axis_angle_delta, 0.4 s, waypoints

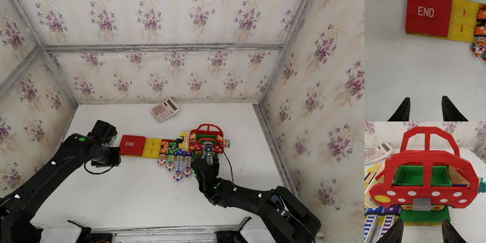R 316 -180 110, 91 -11 -39, -11 -99 3, 52. L 270 209 160, 32 -7 -94, 0 -100 8, 42. Camera -126 -59 878, 65 -2 -76, -2 -100 1

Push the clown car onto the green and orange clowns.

right position: 1.9 0.0 -0.2; rotation: -0.10 -0.99 0.04 1.0; gripper: 5.2
left position: 0.0 0.0 0.9; rotation: -0.26 -0.93 -0.25 2.0; gripper: 4.2
